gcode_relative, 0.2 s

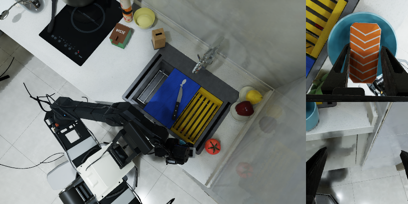R 138 -326 353, 85 5 -53, 6 -100 1, 93. L 289 -141 298, 31 -32 -90, -71 -71 1, 36. Camera 218 -44 1320, 12 15 -98, 78 -62 0

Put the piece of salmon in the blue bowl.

T2 G91 G1 X0.4 Y0.9 Z-3.3 A0.2 B0.1 C-0.1 S32.7
